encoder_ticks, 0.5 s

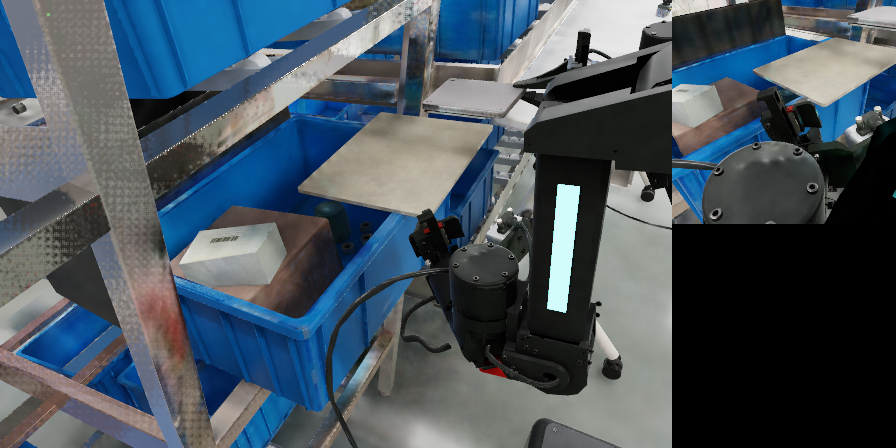R joints 21 79 9 60 12 94, 337 -157 266, 98 14 -15, 15 1 99, 12. L joints 2 126 25 90 54 75, 363 121 179, 62 -78 -10, 37 18 91, 43. Camera 210 635 610, 38 -68 -62, -87 -49 0
2282,2950,2156,2731,2189,3118,12,2074,3481,2331,3075,2659,2900,43

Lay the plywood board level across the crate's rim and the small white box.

2282,2950,2156,2731,2189,3118,0,2055,3580,2453,3061,2785,3034,41
